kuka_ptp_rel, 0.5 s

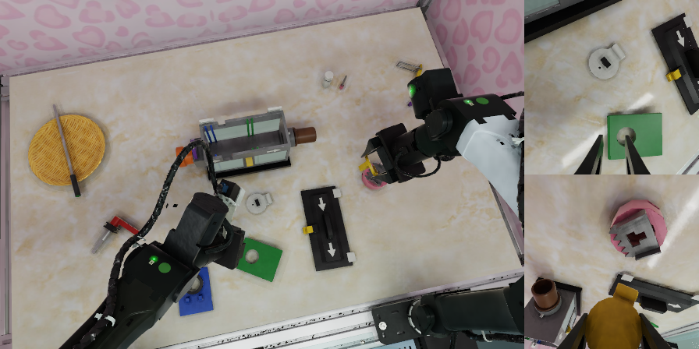R joints -3 96 70 -60 -21 74, 314 -264 107, 7 36 -93, -97 -19 -15, 45. L joints -43 88 50 -24 12 -16, 237 36 84, 20 -46 -86, -53 -79 30, 20. Camera 156 3 767, 27 -6 -96, -21 -98 0

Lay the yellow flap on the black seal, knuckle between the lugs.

R: PTP_REL {A1 6.78, A2 2.85, A3 2.78, A4 0.11, A5 -11.12, A6 4.08}
R: GRIP(33.4)
L: PTP_REL {A1 1.36, A2 5.39, A3 4.42, A4 6.74, A5 6.78, A6 9.39}
L: GRIP(18.4)
